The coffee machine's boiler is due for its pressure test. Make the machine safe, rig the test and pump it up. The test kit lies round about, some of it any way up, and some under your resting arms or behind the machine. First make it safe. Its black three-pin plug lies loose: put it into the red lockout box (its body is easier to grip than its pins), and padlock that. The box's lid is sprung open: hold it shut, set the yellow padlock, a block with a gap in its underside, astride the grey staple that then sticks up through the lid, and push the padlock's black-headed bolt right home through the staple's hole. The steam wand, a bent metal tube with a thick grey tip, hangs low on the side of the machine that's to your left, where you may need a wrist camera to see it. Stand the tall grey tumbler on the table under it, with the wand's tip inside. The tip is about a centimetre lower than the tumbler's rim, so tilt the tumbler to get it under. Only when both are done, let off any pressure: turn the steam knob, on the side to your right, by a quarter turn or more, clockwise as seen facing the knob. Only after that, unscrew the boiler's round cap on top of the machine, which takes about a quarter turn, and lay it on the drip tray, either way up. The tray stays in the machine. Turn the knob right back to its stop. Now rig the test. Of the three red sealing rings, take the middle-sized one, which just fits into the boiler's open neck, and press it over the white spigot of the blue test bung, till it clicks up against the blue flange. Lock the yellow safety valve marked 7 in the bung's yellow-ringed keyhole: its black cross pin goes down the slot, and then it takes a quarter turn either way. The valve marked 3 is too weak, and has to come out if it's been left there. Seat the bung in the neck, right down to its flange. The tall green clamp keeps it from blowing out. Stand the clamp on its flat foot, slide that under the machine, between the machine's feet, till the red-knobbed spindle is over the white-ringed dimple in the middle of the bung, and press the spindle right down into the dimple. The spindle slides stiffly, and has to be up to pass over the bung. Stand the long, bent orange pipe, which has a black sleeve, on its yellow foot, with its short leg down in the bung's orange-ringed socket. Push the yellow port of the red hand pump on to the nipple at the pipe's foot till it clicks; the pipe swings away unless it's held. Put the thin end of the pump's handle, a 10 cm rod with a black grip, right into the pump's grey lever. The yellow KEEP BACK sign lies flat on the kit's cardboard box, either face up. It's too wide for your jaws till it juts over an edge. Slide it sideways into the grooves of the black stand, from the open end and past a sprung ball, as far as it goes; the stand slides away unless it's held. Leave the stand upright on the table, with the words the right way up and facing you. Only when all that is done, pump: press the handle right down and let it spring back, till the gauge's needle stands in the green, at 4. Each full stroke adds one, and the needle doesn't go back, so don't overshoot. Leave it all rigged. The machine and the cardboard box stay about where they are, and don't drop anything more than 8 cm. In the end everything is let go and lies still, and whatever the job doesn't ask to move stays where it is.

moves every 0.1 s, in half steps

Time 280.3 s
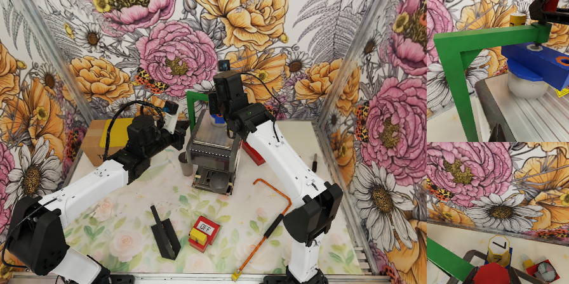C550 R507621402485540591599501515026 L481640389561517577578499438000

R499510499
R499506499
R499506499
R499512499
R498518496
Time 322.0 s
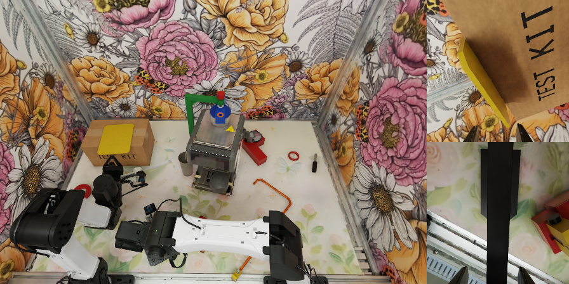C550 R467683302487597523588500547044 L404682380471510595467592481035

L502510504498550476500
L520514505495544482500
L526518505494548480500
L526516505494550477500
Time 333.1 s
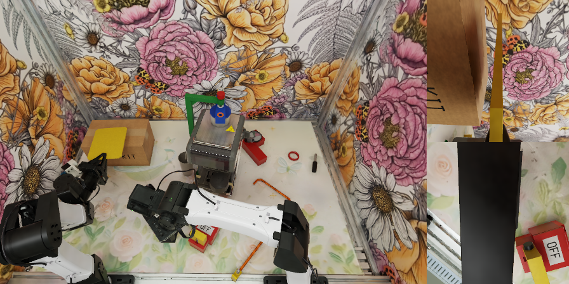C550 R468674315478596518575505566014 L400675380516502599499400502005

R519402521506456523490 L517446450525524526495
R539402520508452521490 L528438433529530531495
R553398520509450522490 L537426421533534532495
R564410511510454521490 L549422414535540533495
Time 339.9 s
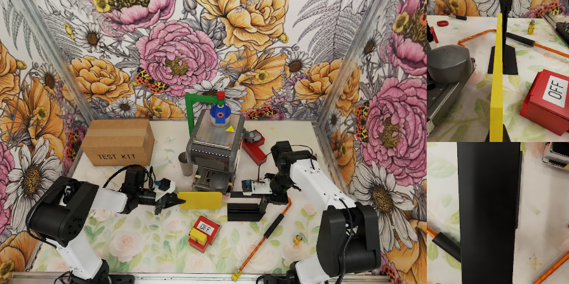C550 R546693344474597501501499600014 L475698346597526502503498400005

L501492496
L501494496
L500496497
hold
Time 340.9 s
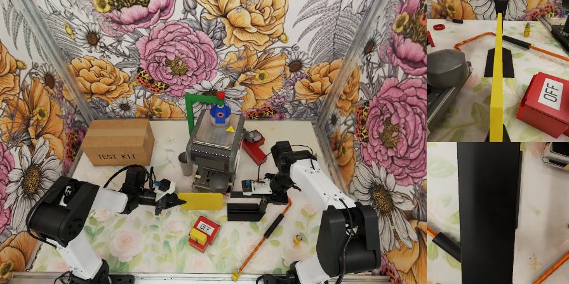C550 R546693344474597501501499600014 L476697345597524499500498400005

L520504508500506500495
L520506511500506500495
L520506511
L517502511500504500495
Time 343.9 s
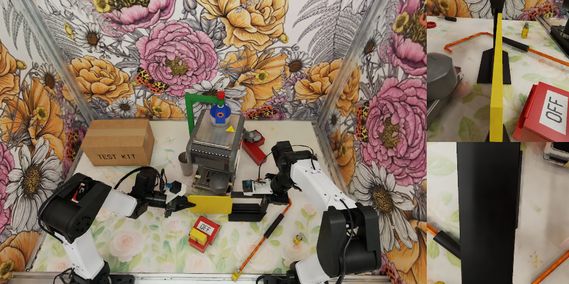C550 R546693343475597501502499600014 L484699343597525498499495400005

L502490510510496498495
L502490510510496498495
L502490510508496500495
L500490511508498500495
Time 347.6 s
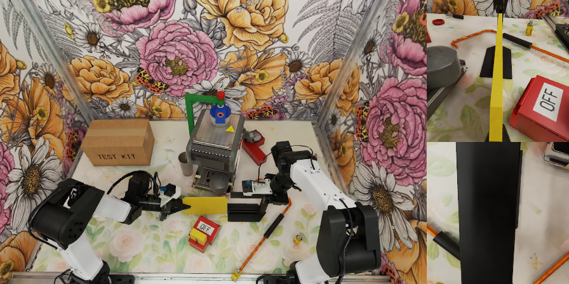C550 R546693343475597501501499600014 L479699342597526504505496400005

hold
hold
hold
hold
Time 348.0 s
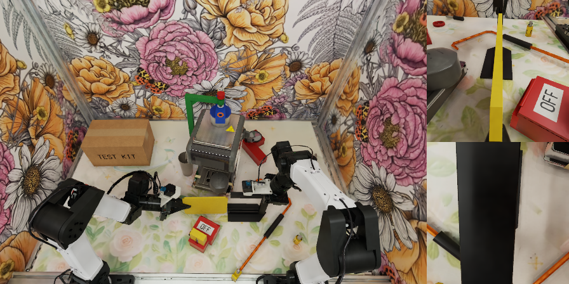C550 R546693343475597501501499600014 L479698342597525504505497400005

hold
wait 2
L503498506501502501495
L504496510503504500495
L504496510
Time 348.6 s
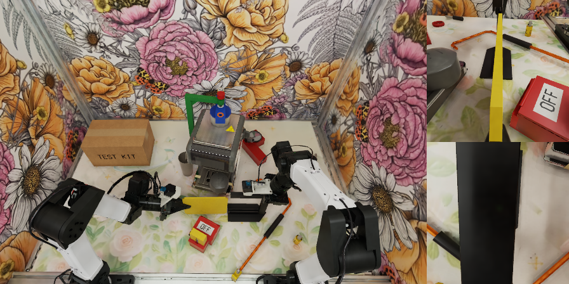C550 R546693343475597501501499600014 L480698342597525503504497400005

L507492515506506500495
L507490518507506498495
L506490517507504498495
L505492513504504498495
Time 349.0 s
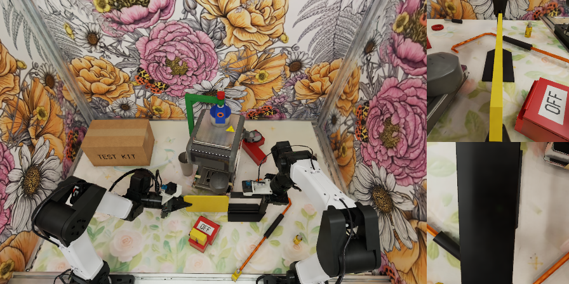C550 R546693343475597501501499600014 L480698343597525502502499400005

L502494507
L500494508
L502494510
L502496510
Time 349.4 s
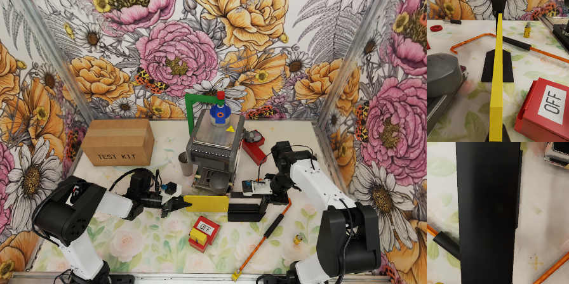C550 R546693343475597501501499600014 L481698344597524501501500400005

L502496507
hold
hold
hold
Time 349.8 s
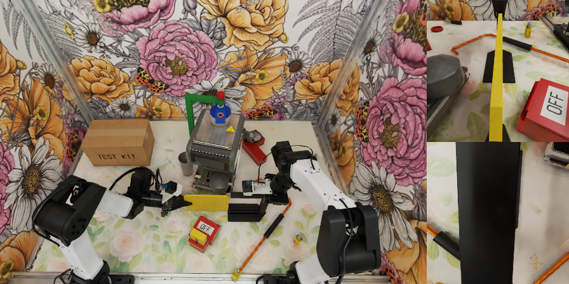C550 R546693343475597501501499600014 L481697344597524501501500400005

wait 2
L506498506
L511500505503502500495
L513502507
L516502504500504500495
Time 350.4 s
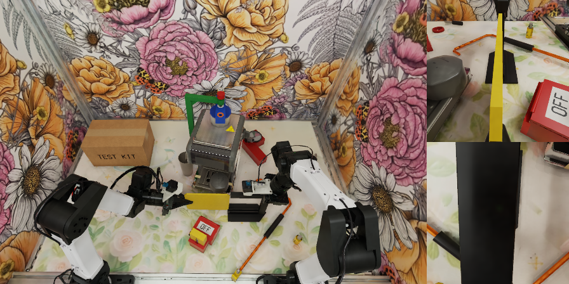C550 R546693343475597501501499600014 L481697346597524501501500400005

L517502502
L521500501503506500495
L517502497
L514500494
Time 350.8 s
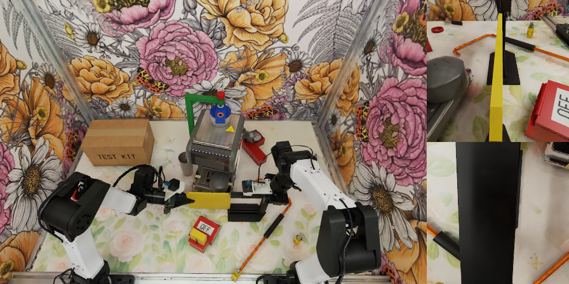C550 R546693343475597501501499600014 L483698347597524500500500400005

L510498493
L510498493
L510498493
L510498493
L510498493
L508498494
L508498494
L508498494
L508498494
L507498496
L506498494
L506498494
L506498494
L506498494
L506498494
L506498494
L506498494
L506498494
L506498494
L507498493
L508498491
L508498491
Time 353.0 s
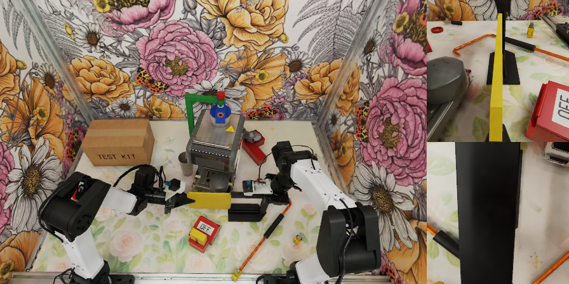C550 R547693343475597501501499600014 L483698347597525500500501400005

L510498490
L511498488501504499495
R496498502 L510498487
R496498502 L510498487
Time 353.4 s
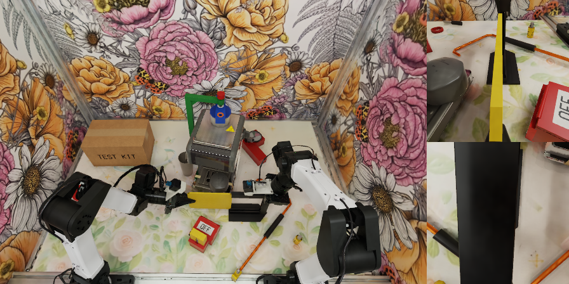C550 R547693343476597501502499600014 L484698347597525500500501400005

R493498502 L511498486500506500495
R493498502 L508498486501506499495
R493498502 L508498486501506499495
R493500502 L508498486501506499495
R493498502 L508498486501506499495
R493498502 L508498486501506499495
R493498502 L508498486500506500495
R493498502 L508498486501506499495
R493498502 L508498486501506499495
R493500502 L508498486501506499495
R493498502 L508498486500506500495
R493498502 L508498486501506499495
R493500502 L508498486501506499495
R493500502 L508498486501506499495
R493498502 L501498487499504499495
R493498502 L495500487
R493498502 L491500486499502499495
R493498502 L486500486499500499495
R493498502 L480500486497498500495
R493500502 L477500486497496500495
R493498502 L477500489
R493500502 L480498495497496500495
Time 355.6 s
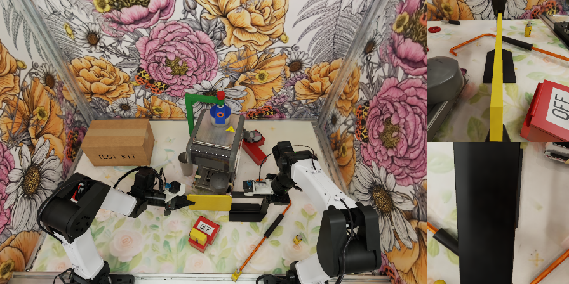C550 R547693343476597501502499600014 L483698345597525499499501400005

R493500502 L482496499
R494500500 L483496500
R494498500 L482496502497494500495
R496500499 L482496502496494499495
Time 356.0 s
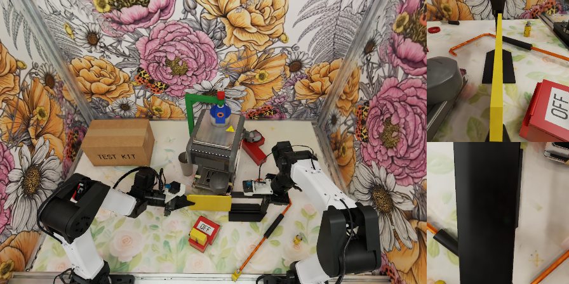C550 R547693343476597501502500600014 L483698344597525499499502400005

R496500499 L484496499
R496500499 L487500502
L493500504
L496500504
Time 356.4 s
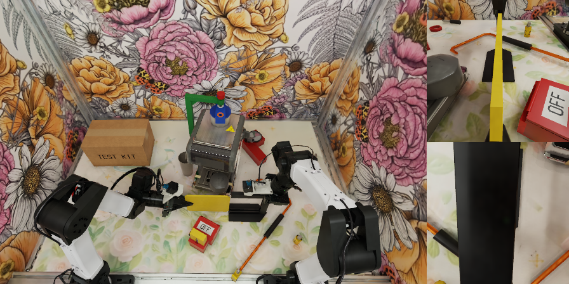C550 R547693343476597501502499600014 L481698344597525500500500400005

hold
hold
hold
hold
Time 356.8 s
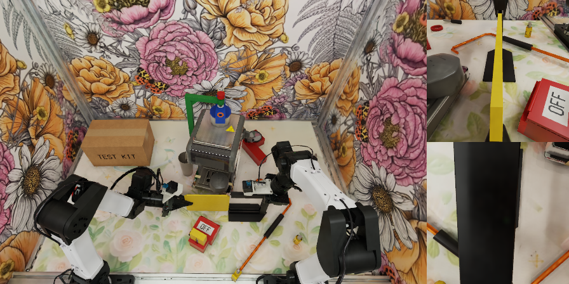C550 R547693343476597501502499600014 L481698345597525501501499400005

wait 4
L503500500
hold
L504500501501502501495
L507500501
L509500503
L510498504
L509498505
L509498505
L509498505
L507498507
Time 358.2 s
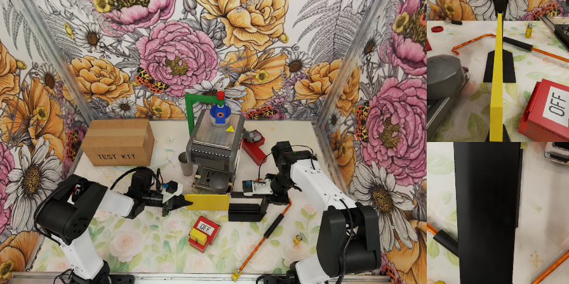C550 R547693343476597501502499600014 L481698345597524501501500400005

L507498507
L507500504
L506504500
L501506499
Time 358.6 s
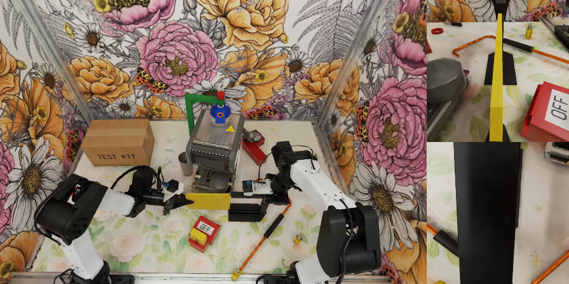C550 R547693343476597501502499600014 L482697345597524500500501400005

L500506500
L500504503
L500504503
L500504503
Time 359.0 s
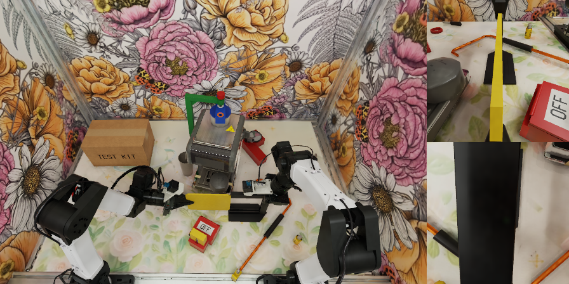C550 R547693343476597501502499600014 L482697345597524500500500400005

L500504503
hold
hold
hold
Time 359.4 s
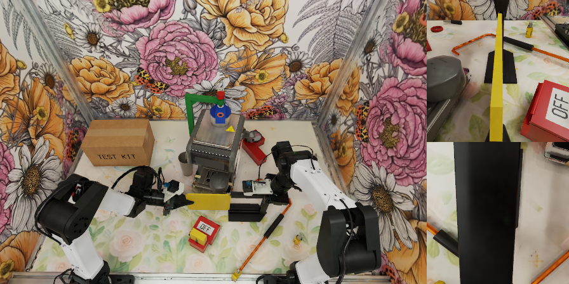C550 R547693343476597501502499600014 L482698345597525500500500400005

hold
hold
hold
L500498500
L500498497501502499495
hold
L501498496
L501498496
L501498496
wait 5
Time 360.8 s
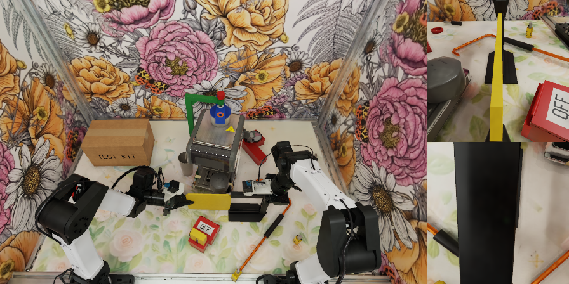C550 R547693343476597501502499600014 L482697345597525500500501400005

hold
hold
hold
L498502496
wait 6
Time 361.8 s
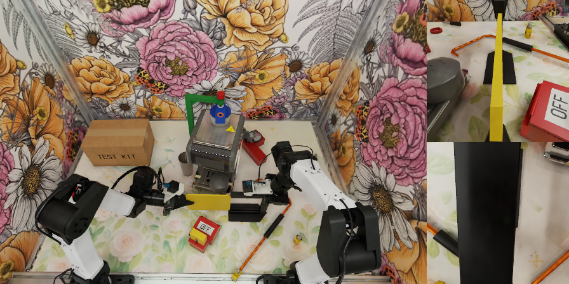C550 R547693343476597501502499600014 L482697345597524500500501400005

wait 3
L500502500
L501502499
hold
L503502497499502501495
L504500498
L506502500
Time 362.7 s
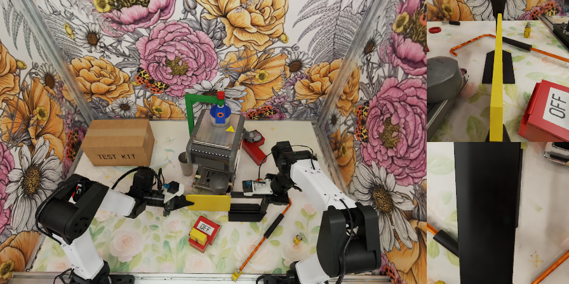C550 R547693343476597501502499600014 L482698344597525499499501400005

L507500501
L507500504
L509498505500502500495
L510498507
L513498510
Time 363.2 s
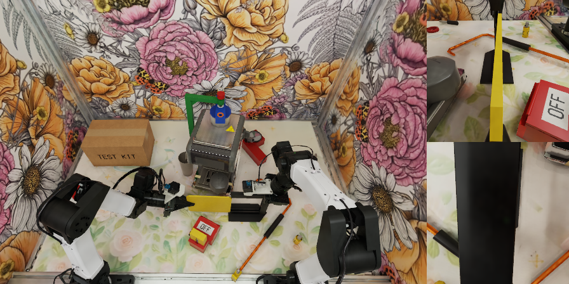C550 R547693343476597501502499600014 L483698344597524498498500400005

L513498510501502499495
L516498510
L516498510501502501495
L519498510
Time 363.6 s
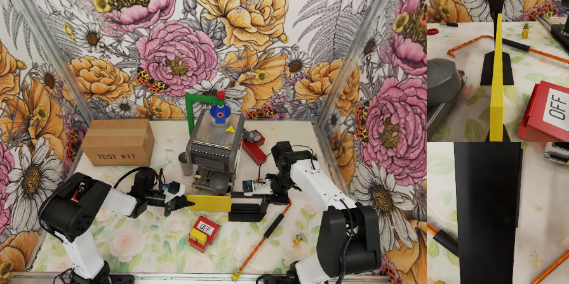C550 R547693343476597501502499600014 L483698344597523498497501400005

L520498511
L519498510
L519498510
L517498508
L517498508
L517498508
L517498508
L517498508
L517498508
L517498508
L517498508
L517498508
L517498508
L517498508
L513498510
L507496513
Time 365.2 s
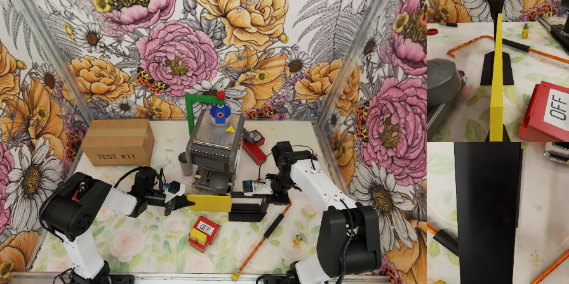C550 R547693343476597501502499600014 L483698345597523497497501400005

L503496514501496501495
L497496514
L493496516501492501495
L489494517501492501495
L492496514501492501495
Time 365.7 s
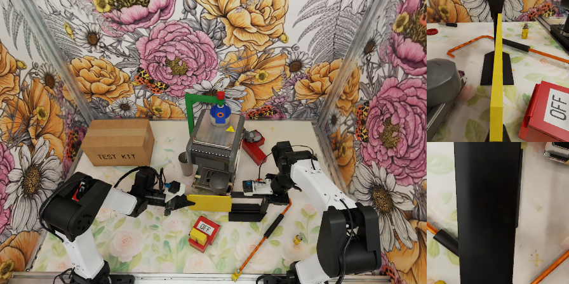C550 R547693343476597501502499600014 L483698345597523497497500400005

L492494514501492501495
L493496513501494501495
L493494513501494501495
L493494513501494501495
L493494513501494501495
L495494511501494501495
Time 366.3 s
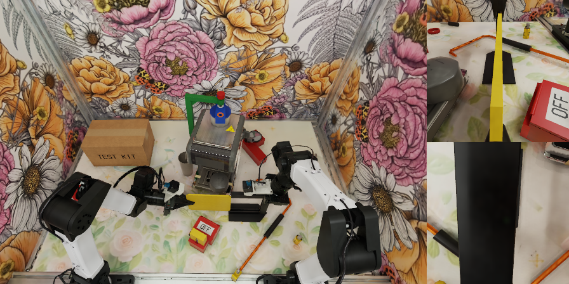C550 R547693343476597501502499600014 L482698345597523498498500400005

L497494509
L500494506
L500496503
hold
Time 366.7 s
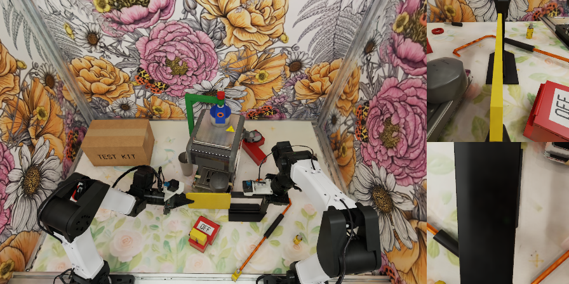C550 R547693343476597501502499600014 L482697346597524500500501400005

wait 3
L501502501
L502502504
L503502506
L503504506
L503504506
L503502506
L503502506
L503502506
L503502506
L503504506
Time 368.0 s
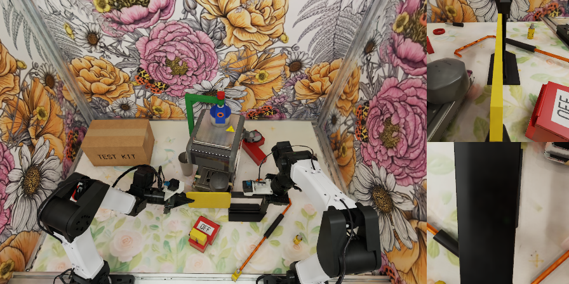C550 R547693343476597501502499600014 L483697347597524501500501400005

L501506501
L501504501
hold
hold
